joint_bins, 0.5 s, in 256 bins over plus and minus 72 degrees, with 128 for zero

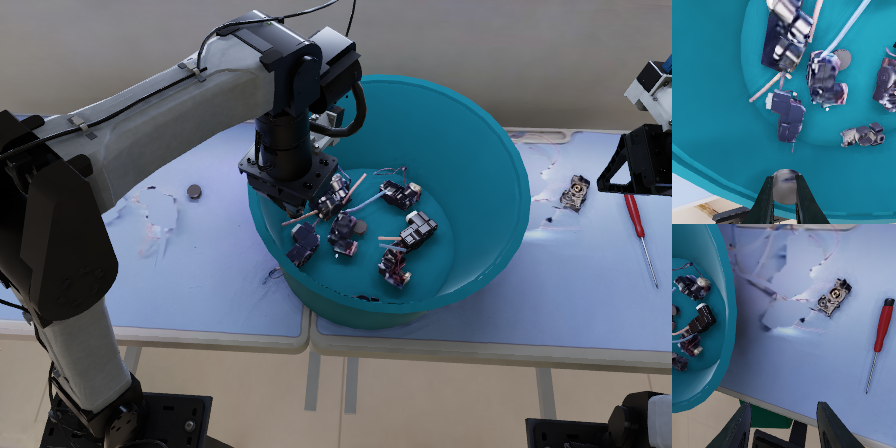R joints -7 84 77 -74 -18 -13, 284 -291 179, 19 30 -94, 17 -95 -27, 48. L joints -37 108 94 -81 2 -12, 265 106 126, -8 2 -100, -41 -91 2, 16. Camera -72 7 719, 47 6 -88, 7 -100 -3

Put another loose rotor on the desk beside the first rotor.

128 128 128 128 128 128 136 132 128 129 127 128 132 0
